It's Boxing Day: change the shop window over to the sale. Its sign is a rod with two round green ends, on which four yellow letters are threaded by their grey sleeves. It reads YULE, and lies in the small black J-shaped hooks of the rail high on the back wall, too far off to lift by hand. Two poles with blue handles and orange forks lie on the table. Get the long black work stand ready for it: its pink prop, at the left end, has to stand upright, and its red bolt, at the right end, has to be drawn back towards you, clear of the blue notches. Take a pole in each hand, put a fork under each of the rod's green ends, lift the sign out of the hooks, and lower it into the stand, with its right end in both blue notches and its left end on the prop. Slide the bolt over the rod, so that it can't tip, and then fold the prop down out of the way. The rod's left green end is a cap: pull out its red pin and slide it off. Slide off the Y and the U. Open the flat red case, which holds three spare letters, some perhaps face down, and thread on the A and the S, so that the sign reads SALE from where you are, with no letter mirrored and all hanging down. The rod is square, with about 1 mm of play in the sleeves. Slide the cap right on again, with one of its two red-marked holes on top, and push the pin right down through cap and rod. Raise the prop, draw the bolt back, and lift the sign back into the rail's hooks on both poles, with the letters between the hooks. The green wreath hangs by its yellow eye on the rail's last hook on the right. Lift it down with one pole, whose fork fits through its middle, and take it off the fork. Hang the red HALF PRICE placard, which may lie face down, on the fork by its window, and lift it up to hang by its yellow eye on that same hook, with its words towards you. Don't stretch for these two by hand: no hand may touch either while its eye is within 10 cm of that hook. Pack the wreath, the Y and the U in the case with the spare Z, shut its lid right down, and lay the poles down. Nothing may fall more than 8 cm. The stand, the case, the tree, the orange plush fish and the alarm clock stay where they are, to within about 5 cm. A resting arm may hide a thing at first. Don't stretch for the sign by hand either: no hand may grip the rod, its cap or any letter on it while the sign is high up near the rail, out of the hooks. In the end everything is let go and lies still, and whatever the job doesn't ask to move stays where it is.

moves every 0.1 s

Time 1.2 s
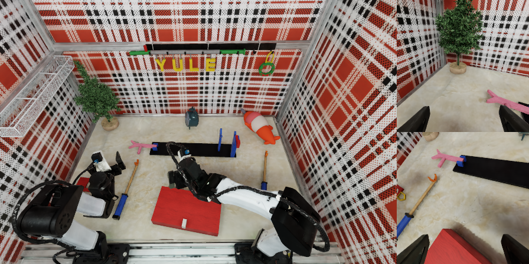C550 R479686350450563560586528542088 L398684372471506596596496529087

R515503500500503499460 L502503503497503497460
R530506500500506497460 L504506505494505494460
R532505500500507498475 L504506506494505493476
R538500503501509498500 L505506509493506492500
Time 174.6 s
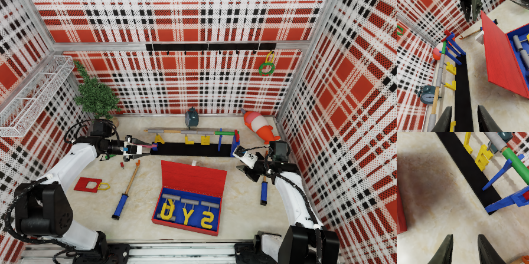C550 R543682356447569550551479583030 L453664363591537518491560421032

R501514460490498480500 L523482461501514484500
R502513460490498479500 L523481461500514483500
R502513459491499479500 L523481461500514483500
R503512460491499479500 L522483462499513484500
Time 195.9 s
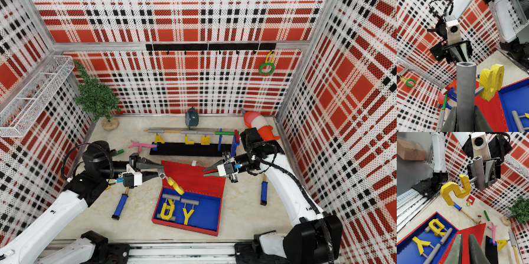C550 R506647328404522484475450583005 L471641328599512506495570429018

R524520524491513502495 L476510530498490515500
R526522527490514502500 L473507533499489515500
R526522527490514503500 L472506533500490513500
R525522528491514503500 L473507530500492513500
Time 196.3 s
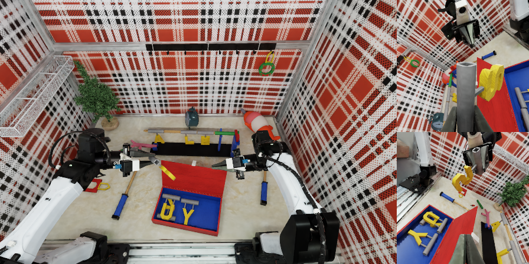C550 R514651336402519498490456589000 L462641340595525519497569427018

R525522528491514503500 L472507531500493512500
R518517521493510502500 L481506521501496509500
R519517522492510502500 L481505520501496509500
R520519524491511502500 L480504522501496509500
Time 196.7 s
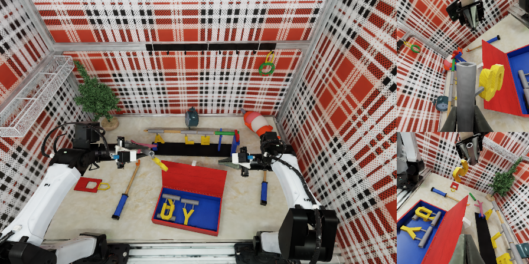C550 R520654343402518509501460592000 L455643349590534526496568427018

R525522528490514503500 L474501531502494510500
R519519522491511502500 L480502524502495508500
R520518523492511502500 L481503522501496508500
R522517525493512502500 L479502524501495509500
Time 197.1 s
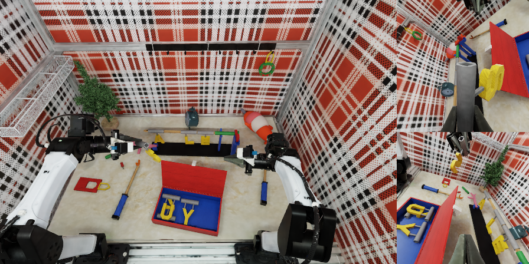C550 R526658349403517519513466593000 L448643358585540533496569427018

R527522529491515503500 L474500533501493510500
R521519523492512502500 L480502524501495508500
R521518524493512502500 L480503524501495508500
R523518527494513501500 L479503526500495508500
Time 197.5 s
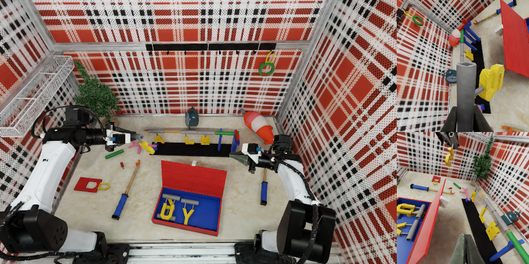C550 R532661356406515530525473593000 L440643367579547540496569428018

R528522530492515501500 L473501534501493509500
R523520525493513500500 L480502526501495507500
R524521527493514499500 L480504525500495508500
R525523529493515499500 L479504526500494509500
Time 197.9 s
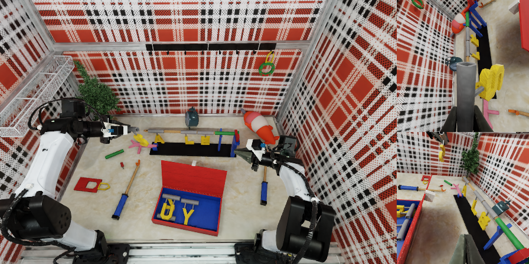C550 R538664362409515539535478591000 L433643376572552547496569428018

R530526533492517500500 L473503534501492510500
R525523527493514499500 L479505526500494508500
R526522527494515499500 L479512525500494508500
R528521529494517499500 L478516527500493509500
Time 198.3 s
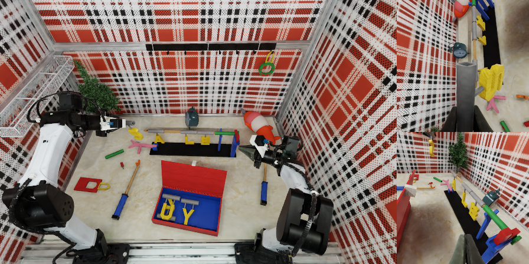C550 R544667369414517548546484588000 L426645384563557552497569428018

R533525533493519499500 L474519533501491511500
R527523526494516499500 L480513528502493509500
R528522527494516499500 L483517527503493509500
R530521528494517499500 L484522527504493510500
